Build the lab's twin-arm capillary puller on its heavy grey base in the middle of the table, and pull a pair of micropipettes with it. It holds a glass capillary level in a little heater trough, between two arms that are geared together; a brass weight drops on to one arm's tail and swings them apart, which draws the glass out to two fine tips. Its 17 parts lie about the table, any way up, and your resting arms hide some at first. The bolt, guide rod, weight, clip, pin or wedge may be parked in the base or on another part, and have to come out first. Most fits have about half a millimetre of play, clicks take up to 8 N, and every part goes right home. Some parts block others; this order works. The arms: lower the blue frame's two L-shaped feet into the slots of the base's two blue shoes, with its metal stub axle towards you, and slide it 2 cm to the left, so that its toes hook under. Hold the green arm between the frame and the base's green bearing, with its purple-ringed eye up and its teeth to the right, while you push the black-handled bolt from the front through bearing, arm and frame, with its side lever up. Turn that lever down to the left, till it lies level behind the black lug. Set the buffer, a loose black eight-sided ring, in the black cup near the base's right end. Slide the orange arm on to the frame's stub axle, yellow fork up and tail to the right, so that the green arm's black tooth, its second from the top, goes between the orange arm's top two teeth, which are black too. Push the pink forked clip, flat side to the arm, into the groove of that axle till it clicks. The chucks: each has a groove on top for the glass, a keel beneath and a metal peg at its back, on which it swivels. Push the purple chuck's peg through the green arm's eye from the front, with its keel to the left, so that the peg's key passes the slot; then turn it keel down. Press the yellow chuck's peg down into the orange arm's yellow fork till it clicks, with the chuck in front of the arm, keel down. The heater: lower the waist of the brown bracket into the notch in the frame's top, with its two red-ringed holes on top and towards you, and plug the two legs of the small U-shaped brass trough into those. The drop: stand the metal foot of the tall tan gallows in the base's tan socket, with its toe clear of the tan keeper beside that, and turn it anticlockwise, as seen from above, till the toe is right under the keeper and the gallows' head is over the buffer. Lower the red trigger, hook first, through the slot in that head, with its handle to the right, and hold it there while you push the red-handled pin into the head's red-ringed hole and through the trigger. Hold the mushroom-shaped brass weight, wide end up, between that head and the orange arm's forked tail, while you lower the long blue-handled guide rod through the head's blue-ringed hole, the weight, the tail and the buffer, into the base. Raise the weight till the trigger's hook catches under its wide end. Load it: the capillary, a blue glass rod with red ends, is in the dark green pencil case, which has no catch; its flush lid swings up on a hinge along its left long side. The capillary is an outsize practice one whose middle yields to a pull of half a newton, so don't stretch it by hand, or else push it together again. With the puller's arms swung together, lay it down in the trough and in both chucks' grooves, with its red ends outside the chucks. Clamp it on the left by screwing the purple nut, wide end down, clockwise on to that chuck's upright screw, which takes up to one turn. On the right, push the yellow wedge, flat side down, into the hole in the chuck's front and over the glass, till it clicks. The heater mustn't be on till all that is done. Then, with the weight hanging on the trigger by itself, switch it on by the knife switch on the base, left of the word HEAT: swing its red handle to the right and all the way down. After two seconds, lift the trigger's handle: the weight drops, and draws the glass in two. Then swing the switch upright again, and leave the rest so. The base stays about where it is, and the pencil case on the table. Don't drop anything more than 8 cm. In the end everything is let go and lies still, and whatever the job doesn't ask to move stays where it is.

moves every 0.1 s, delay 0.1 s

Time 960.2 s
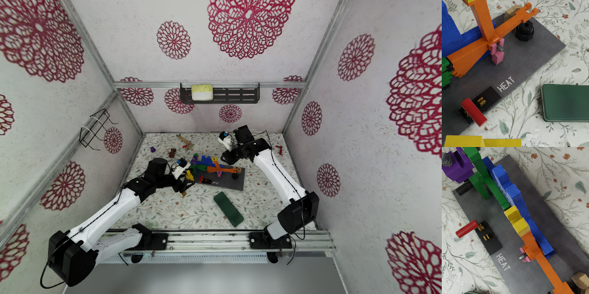C550 R501657361447577535567514573037 L463672341571557541555491417061

L517481516529516502490
L518480515529516502490
L518481515529516502490
L519481513529516502490
